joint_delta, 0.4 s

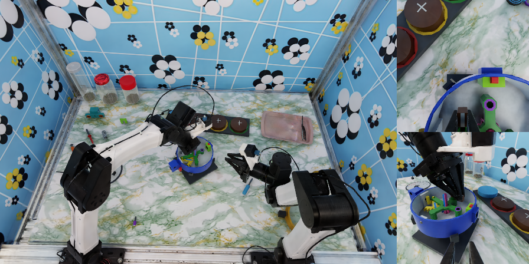R joints 5 98 21 66 -54 -10, 324 -140 111, 50 86 -13, 87 -50 0, 15. L joints -37 115 91 -37 8 16, 387 -11 101, 30 -40 -86, -82 -57 -2, 10. Camera -93 -31 884, 56 1 -83, 2 -100 1

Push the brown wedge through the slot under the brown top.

R500500500500500500499 L506483476496507508490
